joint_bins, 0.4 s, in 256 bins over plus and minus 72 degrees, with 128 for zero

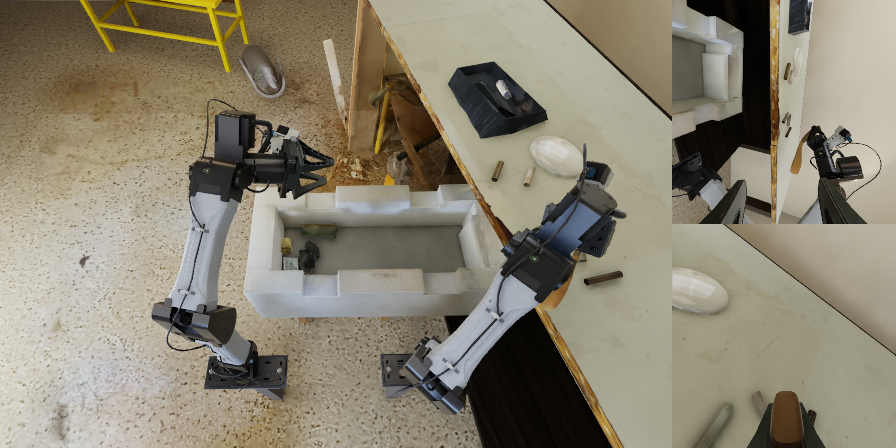R joints -46 64 96 -52 14 -24, 185 -477 639, 46 -82 -35, -68 -58 46, 14. L joints -12 92 116 -63 62 -58, 308 15 633, 18 -94 -29, 10 -28 96, 52. Camera -149 -1 1181, 52 -1 -86, -1 -100 0

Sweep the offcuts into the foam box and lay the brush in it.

100 156 147 128 122 150 0 128 128 128 128 129 128 146
